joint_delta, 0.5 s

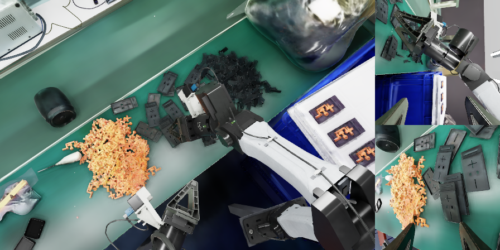R joints 18 92 54 -18 -28 25, 338 -35 100, 32 60 -73, 14 -79 -59, 59. L joints -75 39 18 10 -34 -93, 162 -10 218, 75 -64 -17, 9 -16 98, 74. Camera 152 -2 779, 27 -8 -96, -31 -95 0

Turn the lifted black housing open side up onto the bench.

R656532568443822438501 L294664454721160357499
